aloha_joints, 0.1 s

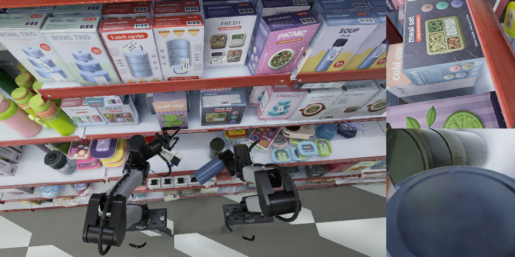R joints 6 80 14 10 -16 62, 256 -158 184, 51 33 -80, -61 -51 -60, 74. L joints -9 70 23 39 46 102, 307 59 401, 56 -82 -10, 3 14 -99, 93. Camera -119 -1 1181, 50 -1 -87, -5 -100 -2
[-0.158, 1.228, 0.406, 0.678, 0.811, 1.780, 1.00, 0.096, 1.403, 0.253, 0.172, -0.282, 1.082, 0.79]

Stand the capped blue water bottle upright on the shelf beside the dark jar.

[-0.125, 1.244, 0.422, 0.566, 0.813, 1.806, 1.00, 0.430, 1.456, 0.201, 0.523, 0.237, 1.105, 0.58]
